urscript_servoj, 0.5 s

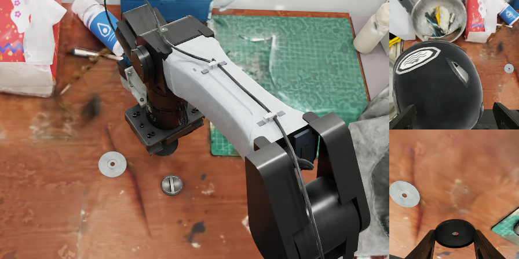R joints 27 118 94 -67 0 -5, 345 -54 58, -2 -1 -100, 52 -85 0, 47. L joints 13 78 99 -83 5 12, 281 279 299, 47 2 -88, 1 -100 -2, 92. Camera 8 0 798, 43 -13 -89, -6 -99 11
servoj([0.4683, 2.0635, 1.6342, -1.1658, -0.0027, -0.0799]) # right
rq_move(124) # right
servoj([0.2298, 1.3603, 1.7230, -1.4495, 0.0927, 0.2043]) # left
rq_move(0) # left

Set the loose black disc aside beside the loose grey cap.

servoj([0.4130, 2.0988, 1.6005, -1.0903, 0.0030, -0.1419]) # right
rq_move(164) # right
